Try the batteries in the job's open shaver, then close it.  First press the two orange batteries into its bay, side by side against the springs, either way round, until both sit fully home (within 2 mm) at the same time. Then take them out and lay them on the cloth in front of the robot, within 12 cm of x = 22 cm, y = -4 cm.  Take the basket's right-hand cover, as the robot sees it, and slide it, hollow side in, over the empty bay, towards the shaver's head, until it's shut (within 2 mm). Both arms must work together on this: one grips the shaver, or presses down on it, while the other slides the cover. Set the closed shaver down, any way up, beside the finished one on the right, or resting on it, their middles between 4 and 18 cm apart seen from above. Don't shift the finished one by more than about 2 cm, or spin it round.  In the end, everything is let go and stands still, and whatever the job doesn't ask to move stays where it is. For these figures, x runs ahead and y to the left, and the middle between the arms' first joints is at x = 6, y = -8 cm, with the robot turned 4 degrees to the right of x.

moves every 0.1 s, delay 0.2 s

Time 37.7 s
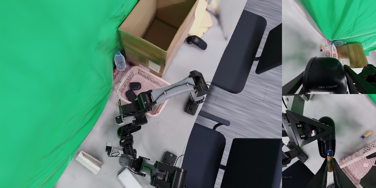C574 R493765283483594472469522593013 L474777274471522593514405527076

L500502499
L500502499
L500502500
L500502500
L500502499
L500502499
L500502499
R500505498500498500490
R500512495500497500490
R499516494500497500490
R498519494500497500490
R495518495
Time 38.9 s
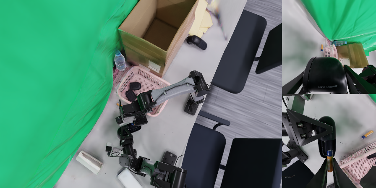C574 R494765282484595472469522592013 L474777274471523593513405527076

R494516495
R494512496500498503490
R494510496500498503490
R493508497
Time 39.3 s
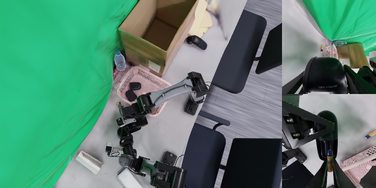C574 R494770281485595472468522592013 L474777274470523593513405528076

R491506497
R490506497
R488504497
R486501496
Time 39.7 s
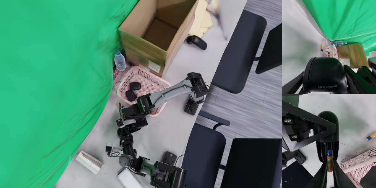C574 R494771280485595472468522592013 L474777274470523593513405528076

R486497496499499503490
R487496496499499504490
R490496497499499503490
R491496498499499503490
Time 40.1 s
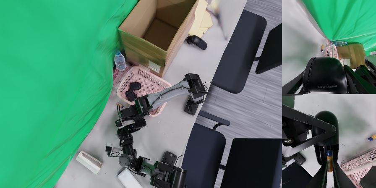C574 R493773280486595473468522592013 L474777274470523592513405528076

R492496498499499503490
R492496498499499503490
R493496498499499503490
R494497499
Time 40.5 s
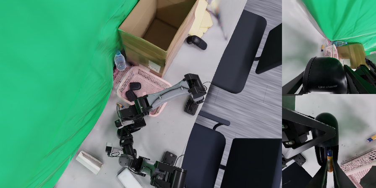C574 R492773280486595472468522592013 L474777274470523592513405528076

R495498499
R496499500
R497500500
hold
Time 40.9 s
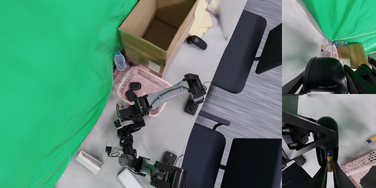C574 R491772279484595472467522592013 L474777274470523592513405528076

hold
hold
hold
hold
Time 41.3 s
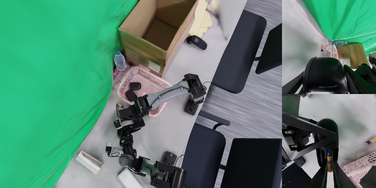C574 R490772279483594472466522592013 L474777274470523593513405528076

R501500500500500500514
R501500500500500500511
R501500500500500500509
hold
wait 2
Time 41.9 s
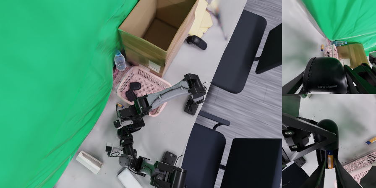C574 R490772279483594472466522592024 L474777274470523593513405528076

R501496502
R502491503
R512485502502499494500
R522479501504498489500
R522483502501520484476
R522496504498542478476
R521506503496560474492
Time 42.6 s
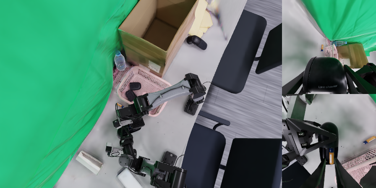C574 R490766279483594472467522592016 L474777274470523593513405528076

R516506502494571474500
R513504501494576474500
R512504500493578474500
R511503500493580474500
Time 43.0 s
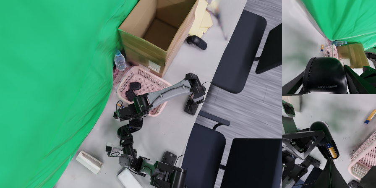C574 R492765279486595473520529594000 L474777274470523593513405528076

R510503500493580475500
R510503500495559480500
R510503500497538485500
R510503500499520490500
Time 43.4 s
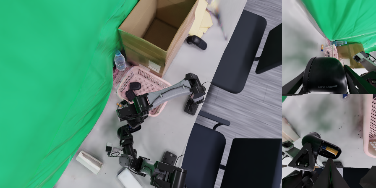C574 R492765279486596475581526553000 L474777274470523593513405528076

R510503500500511492500
R510503500501507493500
R510503500501504494500
R510503500501502495500
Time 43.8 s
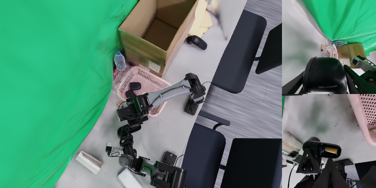C574 R492765279486596475592522533000 L474777274470523593513405528076

R507501500501501496500
R505501500
R503500500
hold
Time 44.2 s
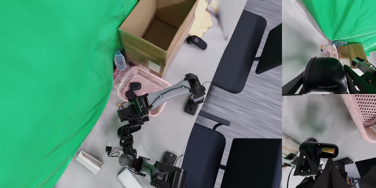C574 R494766279490597476594517530000 L474777274470523593513405528076

hold
hold
hold
R498502503501498501500
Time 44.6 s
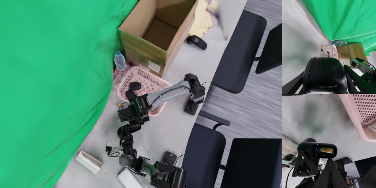C574 R494766279491597477594516530000 L474777274470523593513405528076

R497504506502497501500
R497507508502497501500
R496509510503497501500
R496513509503497501500
R497516507503498501500
R497519505502498501500
R496521503
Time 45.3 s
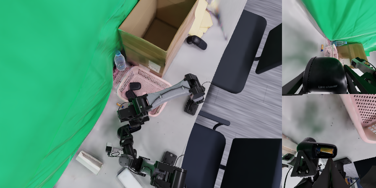C574 R494767279491597477593516532000 L474777274470523593513405528076

R494521502
R493522501
R493524501
R494528500
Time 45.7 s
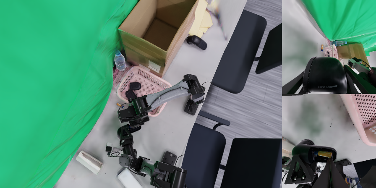C574 R495770279492597477593515532000 L474777274470523593513405528076

R495531499 L499498501
R496533498 L500498502
R497535498 L500497502
R497535497 L500495503
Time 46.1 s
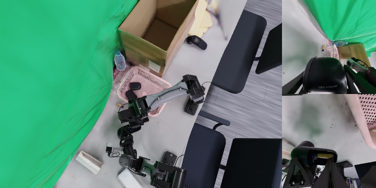C574 R494773279491597477593516532000 L474779273469524592513405530076

R498533498 L500493503503502501490
R500531499503500499500 L502491505504503501490
R501529499503499498500 L502489505504504501490
R501529499503499498500 L502488505504504502490
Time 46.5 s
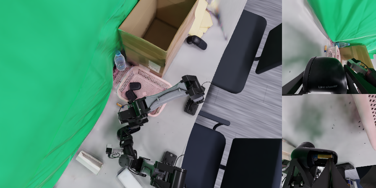C574 R493775278489597476593518532000 L473780272467527590511406532076

R501519502503499498500 L502488505504504502490
R501509504503499498500 L502488505504503502490
R502498507503500498500 L502489505504503502490
R502489509503500498500 L502490504503503502490
R502483511502500498500 L501495503
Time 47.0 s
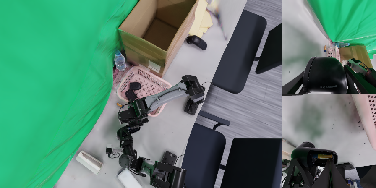C574 R493774278489597477593518533000 L473779273467526591511405531076

R502478513
R500485511 L499508499496499500490
R500493510 L496515495494495499490
R501499510 L493520492493492497490
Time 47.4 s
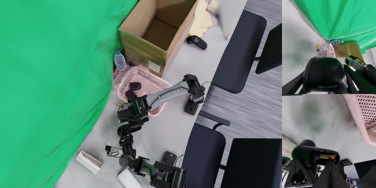C574 R493768279490597477593517533000 L475773275474517595516404522076

R500500509 L492522491493491497490
R498500508 L492522491493492497490
R498500507 L493521492493492496490
R498500504 L494520493494493495490
